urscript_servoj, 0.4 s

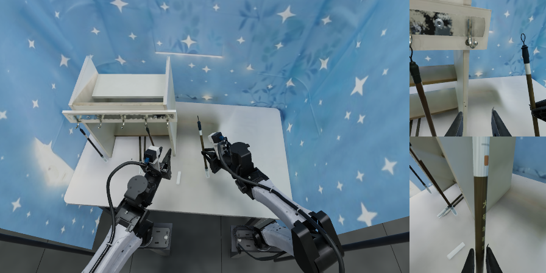R joints 29 68 33 10 -21 3, 291 1 185, 57 73 -38, 72 -67 -20, 11. L joints -22 23 15 8 -7 -3, 256 147 249, 96 -27 0, -27 -96 6, 29. Camera -117 10 947, 53 0 -85, 3 -100 2
servoj([0.5044, 1.1805, 0.5790, 0.1788, -0.3599, 0.0601]) # right
rq_move(224) # right
servoj([-0.3905, 0.4024, 0.2556, 0.1352, -0.1142, -0.0571]) # left
rq_move(174) # left

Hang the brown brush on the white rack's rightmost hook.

servoj([0.4564, 1.1300, 0.5054, 0.3288, -0.5609, -0.0861]) # right
rq_move(255) # right
servoj([-0.4968, 0.4670, 0.3427, 0.1313, 0.0038, -0.1163]) # left
rq_move(172) # left
